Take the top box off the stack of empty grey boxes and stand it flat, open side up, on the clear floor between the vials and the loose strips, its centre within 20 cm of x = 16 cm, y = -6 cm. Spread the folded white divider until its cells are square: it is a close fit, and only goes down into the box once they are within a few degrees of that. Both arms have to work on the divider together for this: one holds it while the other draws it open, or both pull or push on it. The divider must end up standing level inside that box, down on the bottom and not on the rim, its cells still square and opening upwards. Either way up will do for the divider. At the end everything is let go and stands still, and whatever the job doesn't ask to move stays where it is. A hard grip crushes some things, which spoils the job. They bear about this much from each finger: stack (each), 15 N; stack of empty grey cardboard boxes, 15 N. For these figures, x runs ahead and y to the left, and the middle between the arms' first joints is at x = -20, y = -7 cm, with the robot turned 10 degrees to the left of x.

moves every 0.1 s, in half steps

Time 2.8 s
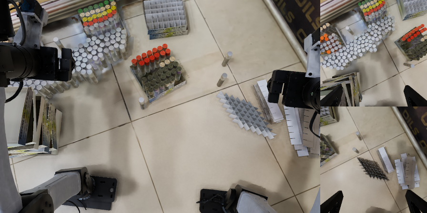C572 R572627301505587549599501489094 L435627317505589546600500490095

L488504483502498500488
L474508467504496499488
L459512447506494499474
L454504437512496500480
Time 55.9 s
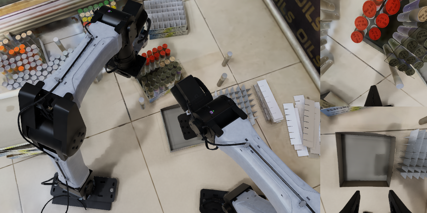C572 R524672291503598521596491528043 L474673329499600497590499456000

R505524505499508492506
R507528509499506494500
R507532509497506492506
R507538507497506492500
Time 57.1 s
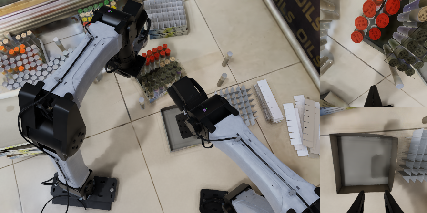C572 R524677292505598520596489526030 L474673329499600497590499456000

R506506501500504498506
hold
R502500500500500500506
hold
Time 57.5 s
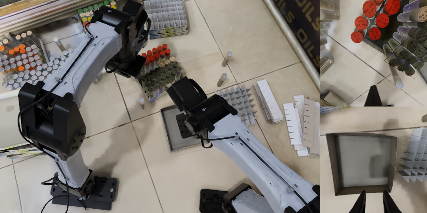C572 R524678292506598520596488526026 L474673329499600497590499456000

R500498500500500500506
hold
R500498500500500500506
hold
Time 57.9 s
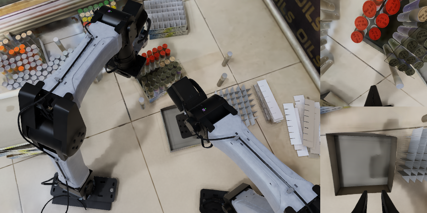C572 R524678292506598520596488525022 L474673329499600497590499456000

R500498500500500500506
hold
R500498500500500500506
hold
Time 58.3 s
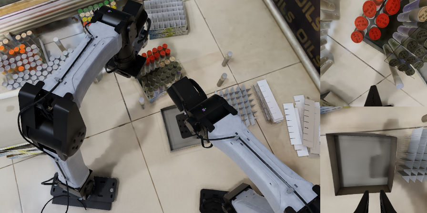C572 R524678292507598520596488525018 L474673329499600497590499456000

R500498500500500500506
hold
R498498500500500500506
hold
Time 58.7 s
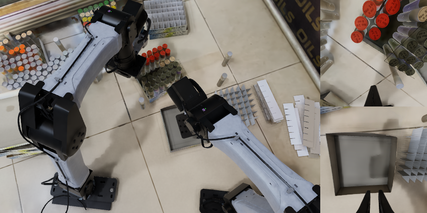C572 R524678292507598520596488525013 L474673329499600497590499456000

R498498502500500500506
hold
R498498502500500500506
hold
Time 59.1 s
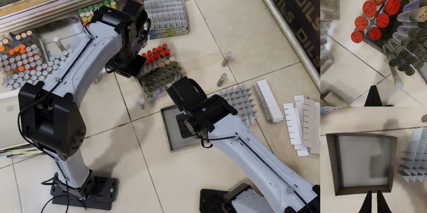C572 R524677292506598520596488525009 L474673329499600497590499456000

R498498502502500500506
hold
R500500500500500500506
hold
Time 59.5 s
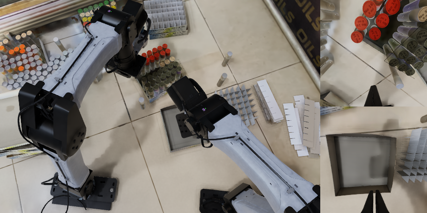C572 R524677293507598521596488525005 L474673329499600497590499456000

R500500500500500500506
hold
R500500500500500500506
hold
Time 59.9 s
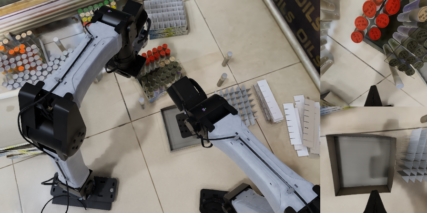C572 R524677293507598521596488525001 L474673329499600497590499456000

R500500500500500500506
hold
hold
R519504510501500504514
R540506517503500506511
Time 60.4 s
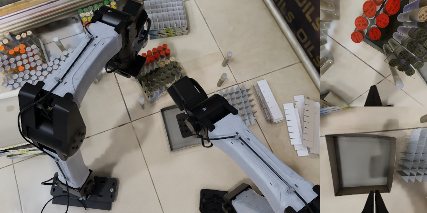C572 R526677294507598520596488524008 L474673329499600497590499456000

R562512526505500507525
R572516527505498511518
R560514525505492511510
R556514529508490513521
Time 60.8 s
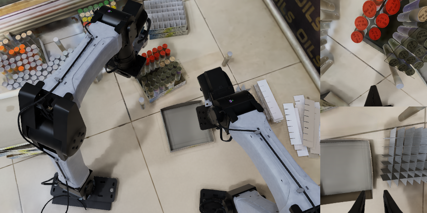C572 R539679298506597521598490518033 L474673329499600497590499456000

R554514531510488515521
R556514529510488515511
R559514533510488515520
R553512534510486515520
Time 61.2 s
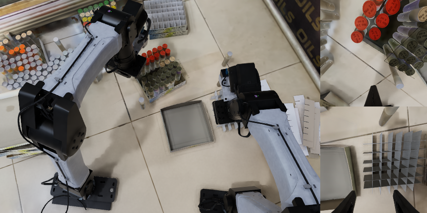C572 R551681303502597524599494516063 L474673329499600497590499456000

R546516532510486513511
R527516523507486511500
R515520522507486511510
R511522521505488509510
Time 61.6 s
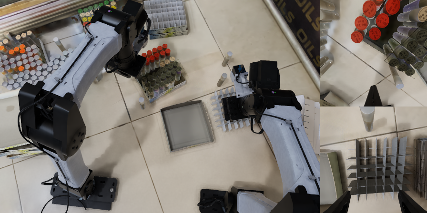C572 R558682307498596527598497517075 L474673329499600497590499456000

R512526519505490509506
R510524515505490509500
R503518512505492507500
R497522506503492508500
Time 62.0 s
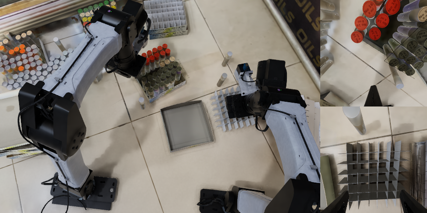C572 R562685309497596528598498518077 L474673329499600497590499456000

R490526503503492506500
R490528501501494506500
R490530501501494506500
R490526501501496506500
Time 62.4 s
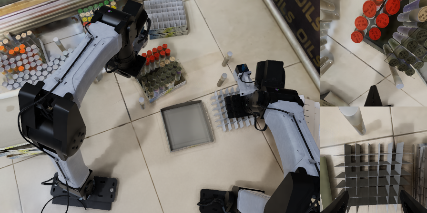C572 R562687310496596528598498519077 L474673329499600497590499456000

R490522499503496506500
R490514499503496506500
R490512499503496506500
R490510497501496506500
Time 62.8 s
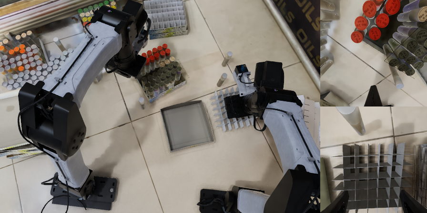C572 R562688310496596528598498519077 L474673329499600497590499456000

R490510497501496506500
R491508495501496506500
R494506497
hold
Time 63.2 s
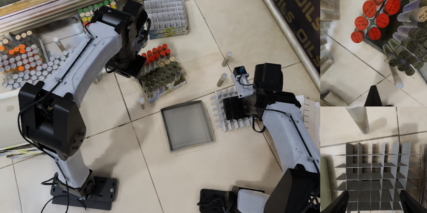C572 R560690310493596528598501521077 L474673329499600497590499456000

hold
hold
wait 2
R502508502
R502514504
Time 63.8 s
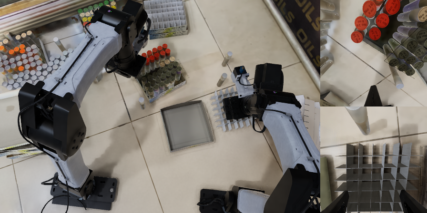C572 R560690310493595529598501521077 L474673329499600497590499456000

R501516504
R501518504
R501518504
R501518504
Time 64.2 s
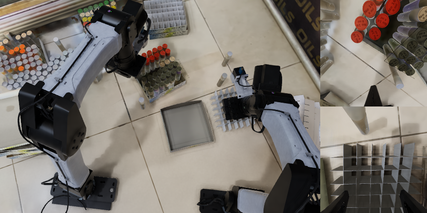C572 R560692310493595529598501521077 L474673329499600497590499456000

R501518504
R500518502
R500512502
R500508500
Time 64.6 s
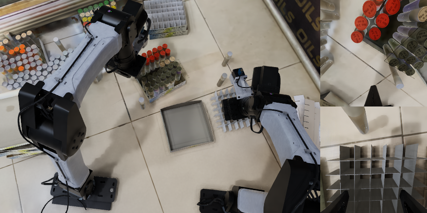C572 R560694310493595529598501521077 L474673329499600497590499456000

R500506502
R500506500
R500506500
R500504498
R500504500
R500504500
R500504500
R500504500
R500504500
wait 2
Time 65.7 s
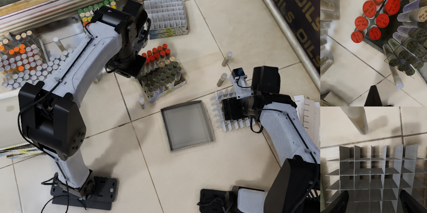C572 R560694311493595529598501521077 L474673329499600497590499456000

R500504500498500500487
R500504500498500500487
R502504498498500498493
R501504496
